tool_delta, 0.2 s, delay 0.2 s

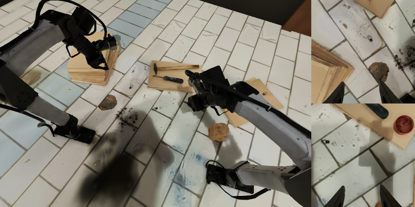R 184 570 312, -19 90 40, 90 0 44, 52. L -235 519 483, 32 94 14, 43 -1 -90, 51. Camera 721, 1 88 47, 100 -2 0

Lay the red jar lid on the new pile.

R500501497499502501499 L500500500500500500501
